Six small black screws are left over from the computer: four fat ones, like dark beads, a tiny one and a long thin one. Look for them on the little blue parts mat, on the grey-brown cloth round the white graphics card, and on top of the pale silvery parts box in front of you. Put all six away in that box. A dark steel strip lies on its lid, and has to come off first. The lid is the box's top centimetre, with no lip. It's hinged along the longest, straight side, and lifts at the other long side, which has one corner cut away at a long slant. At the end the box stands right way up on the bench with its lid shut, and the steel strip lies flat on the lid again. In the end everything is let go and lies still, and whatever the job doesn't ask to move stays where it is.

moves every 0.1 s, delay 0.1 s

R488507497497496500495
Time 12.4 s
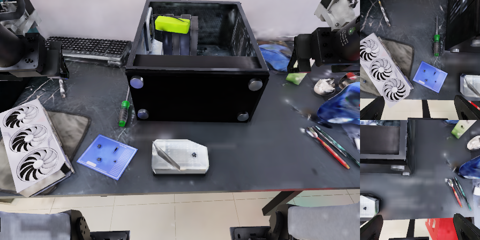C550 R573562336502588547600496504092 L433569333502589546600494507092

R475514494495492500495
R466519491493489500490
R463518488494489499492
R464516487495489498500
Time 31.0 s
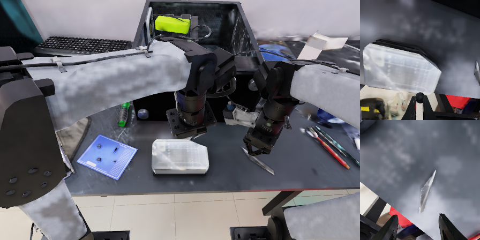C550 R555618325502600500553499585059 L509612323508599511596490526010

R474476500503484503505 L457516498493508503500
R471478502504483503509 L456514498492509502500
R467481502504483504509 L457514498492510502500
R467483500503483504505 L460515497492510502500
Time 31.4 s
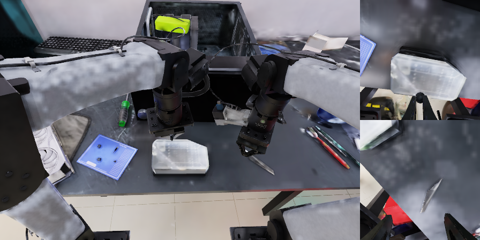C550 R546613324501600500538499593072 L495614325505600507597494522010

R465487500502484504508 L459516496492511501500
R462491500502483504508 L458515496491511501500
R463495499500484503500 L460514495491511501500
R462498499499484503508 L461514495491511500500
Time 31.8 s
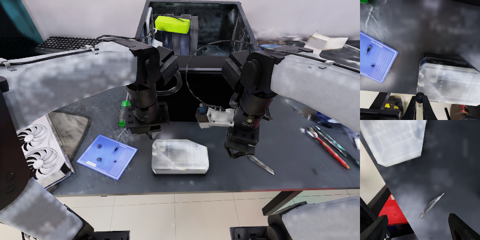C550 R536610323498600501521499598080 L481615327503600503599497516010

R461499500499484503508 L459515494491512500500
R462499500499485503500 L462514494491511499500
R467503501500487504500 L466513494492511499500
R471506503501489504500 L472511494492510498500
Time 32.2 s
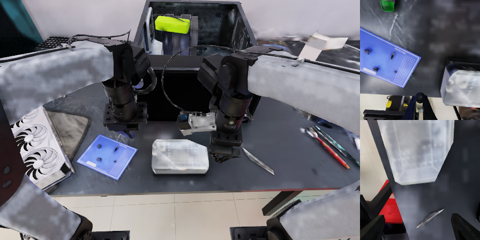C550 R525612322498600499506501600087 L467617328501600499600499509010

R475508502500490503500 L476510493493509498500
R482506500499492502500 L485510493494507498500
R488508501500495502500 L493510492494505498500
R491509502501497503500 L498510491494504498500
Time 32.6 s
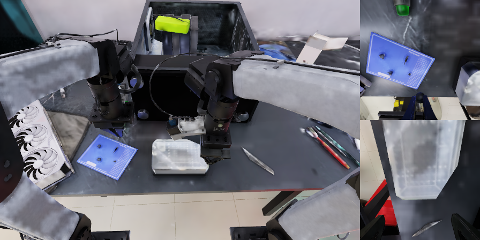C550 R520614323496600500499500600087 L461617329501600497600499503010

R494511499499497502500 L499510491495502498500
R497514494497497500500 L499510491495501498500
R497515494497497500500 L499510491495500498500
R497516494497498500500 L499510491495500498500
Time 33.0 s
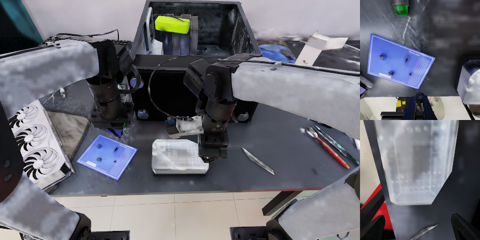C550 R519616324494600502499498600087 L461618328501600496600499501010

R498515494497498500500 L500507493496500498500
R498513494497498500500 L501505496497500498500
R498510494497498500500 L501503498
R498508494497498500500 L501503499
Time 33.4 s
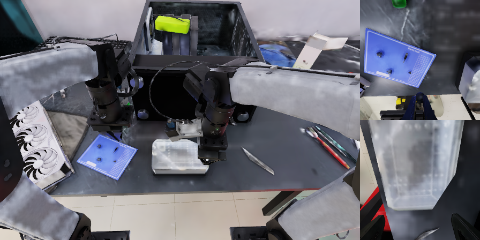C550 R519619324495600501499499600087 L461619327503600494600497501010

R498507494497498500500 L500503499
R497507494497498500500 L500502499
R498505495498498500500 L500502500
R498503497
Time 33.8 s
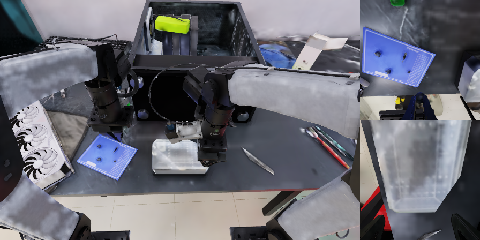C550 R519620323495600499498501600087 L461619326503600493600497501010

hold
hold
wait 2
R500504500
R499507500
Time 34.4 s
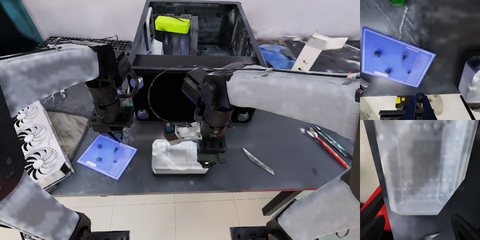C550 R519621323494600499497501600087 L461619326503600492600497501010

R500509499
R500508499
R501507499
R500508500
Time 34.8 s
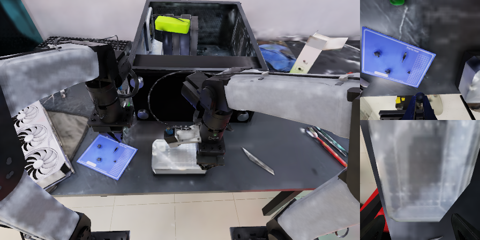C550 R518623322494600499496501600087 L461619326503600492600497501010

R500508500
R501505499
R501502499
hold
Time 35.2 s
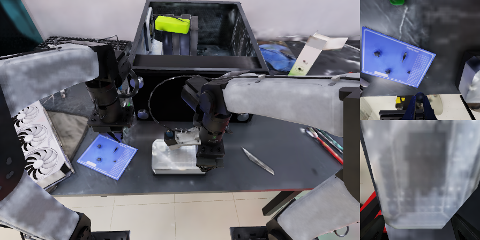C550 R518626322495600499496501600087 L461619326503600492600497501010

hold
hold
R500500501500500500484
R500500501500500500484
R500500501500500500492
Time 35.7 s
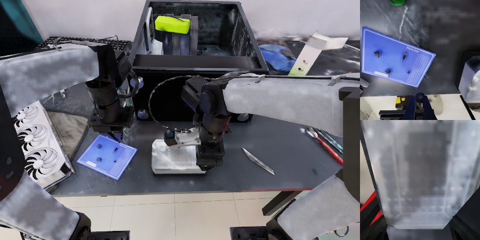C550 R518626322494600499496501600080 L461619326503600492600497501010

R500500501500500500492
R500500501500500500492
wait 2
R499495501504500501490
R499490502508500502490
R499489501511500502490
R500488501514501502490
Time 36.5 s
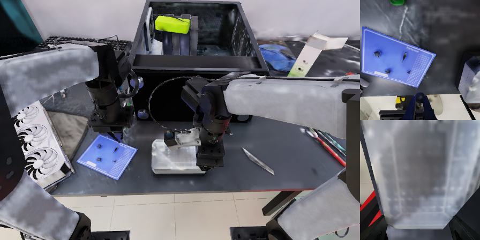C550 R518625322494600503495497600080 L461619326503600492600497501010

R501488500516502501490
R501487499517503501490
R502487499518503501490
R503487500518504501490
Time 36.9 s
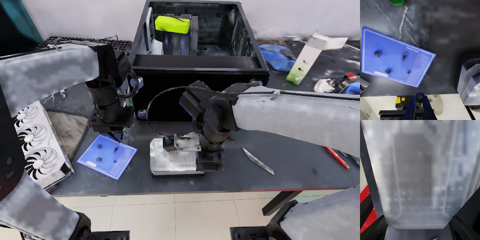C550 R517623321492598518493481598080 L461619326503600492600497501010

R504487501519504501490
R504488501519504501490
R504488501519505501490
R504488501519505501490
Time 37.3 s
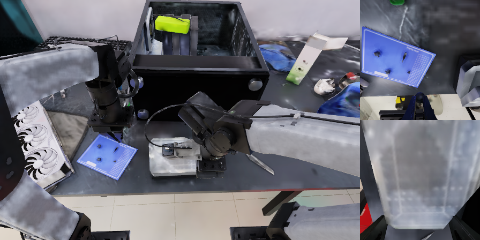C550 R517622319491593535492464593080 L461619326503600492600497501010

R505488501519505501490
R505489501519506502490
R505489501519506502490
R505489501519506502490
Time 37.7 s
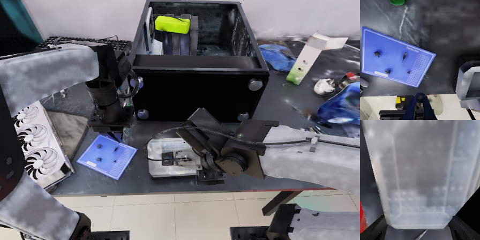C550 R517620317490585551492448585080 L461619326503600492600497501010

R506490501519506502490
R506490501520506503490
R507490501520506503490
R507491501519507502490
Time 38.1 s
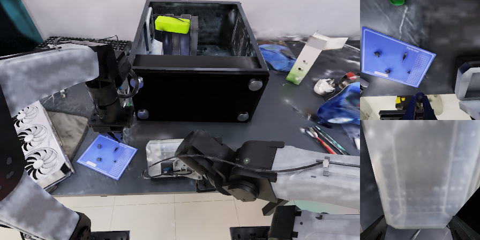C550 R516619315489575566492434574080 L461619326503600492600497501010

R508494501519507501490
R509497501519507499490
R511497500519507499490
R511497500519506499490
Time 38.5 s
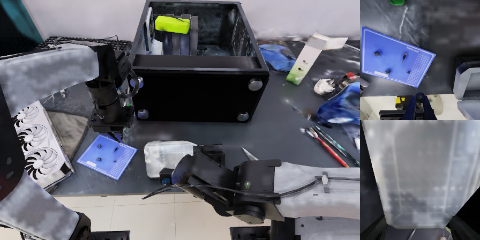C550 R516618313489562578494421561080 L461619326503600492600497501010

R512498499519506499490
R512498499520505499490
R512498499520505499490
R513498498519505499490
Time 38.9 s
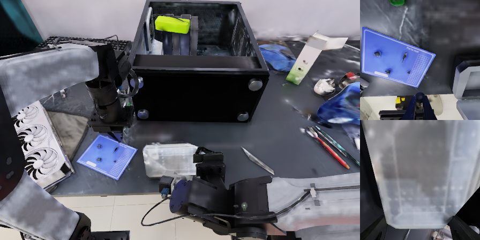C550 R515618311489545588495411545080 L461619326503600492600497501010

R513499498517505499490
R513499499516504498490
R512499500514504498490
R512499500512504498490
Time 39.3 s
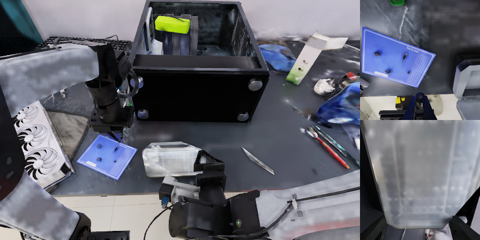C550 R516617310490531594496405531080 L461619326503600492600497501010

R512499501508503498490
R511499502506503498490
R510500502504502498490
R509500501503502498490
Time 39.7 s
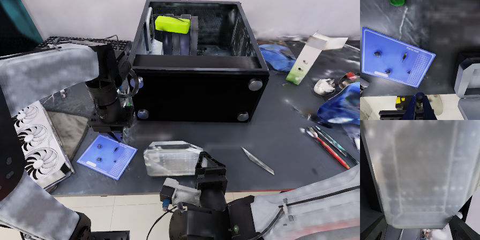C550 R516617309491526596497404526080 L461619326503600492600497501010

R508500501503502498490
R506499501
R504499501
R503499501
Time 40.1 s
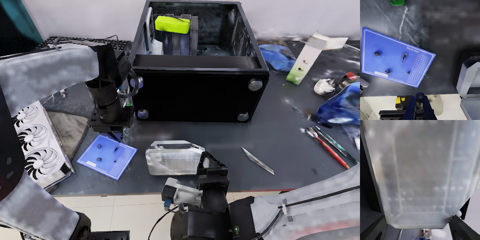C550 R518618309492525597497403525080 L461619326503600492600497501010

hold
hold
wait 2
L514500499
L528500499499499500500
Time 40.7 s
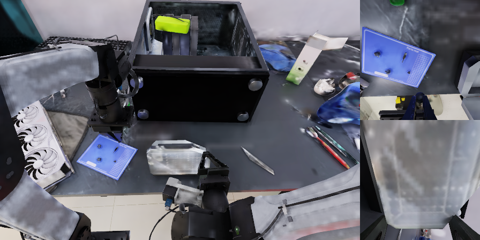C550 R518618309492524597497403524080 L461619327503600492600497501010

L540501498498498500500
L544502497497497500500
L545502497497496500500
L531501497498495500500
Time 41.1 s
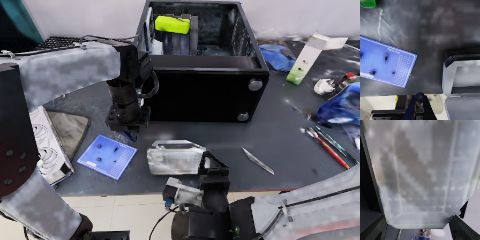C550 R518617310493524597497403524080 L475619327502600490600498499010

L532501497498495499500
L536500496498495499500
L545501496497496499500
L533502495497496500500
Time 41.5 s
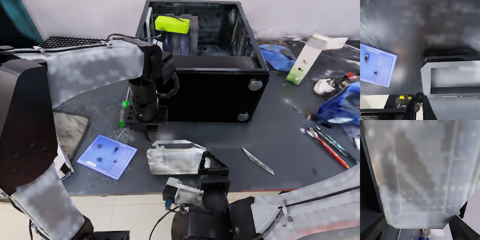C550 R518617310493524597497403524080 L486619327502599489600498500010

L532503496497496500500
L535502496497496500500
L541503496498497499500
L532514493498497499500
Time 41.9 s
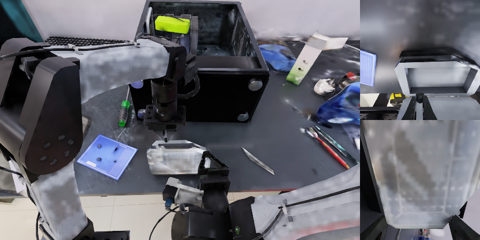C550 R518617310493524597497403523080 L498620327502599488600498501010

L521522492498496500500
L512523493498496500500
L504525490496497502500
L499526488496498502500
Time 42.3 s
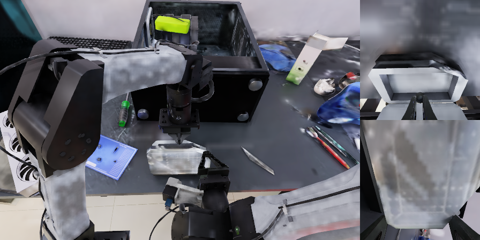C550 R518617310493524597497403523080 L504624327504599489600496504010

L498526488496499502500
L497522487496500502500
L497519487496500502500
L498518488496500502500
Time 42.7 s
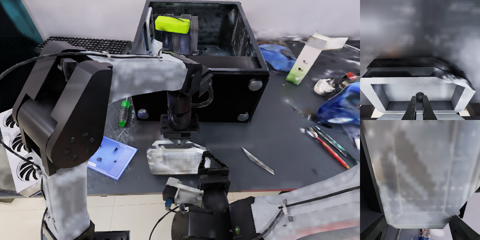C550 R518617310493524597497403523080 L504629327504599488600497505010

L498519488496500502500
L498519488496500502500
L497519487496500503500
L497516488497500502500
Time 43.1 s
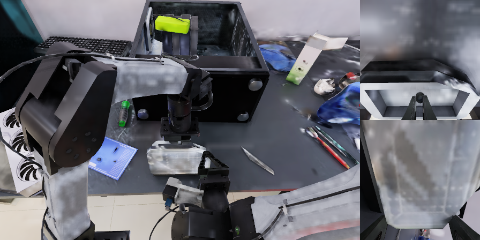C550 R518617310493524597497403523080 L504631326504599488600496505010

L497514489497500503500
L496511490497500502500
L496510491497499502500
L497510491497500502500
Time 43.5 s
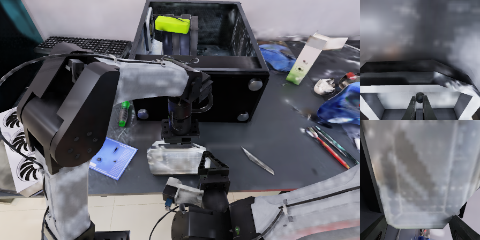C550 R518617310493523597497403523080 L504632326504599487600496505010

L496510491497500502500
L497508492498500502500
L499505495
L500502498
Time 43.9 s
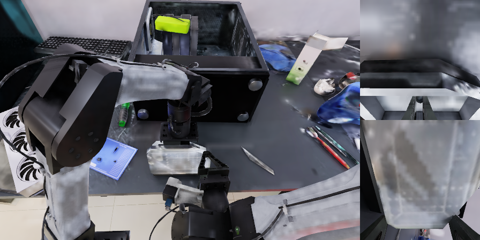C550 R518617310493523597497403523080 L503635323503599485600498505010

hold
hold
hold
L500500500500500500515
L500500500500500500515
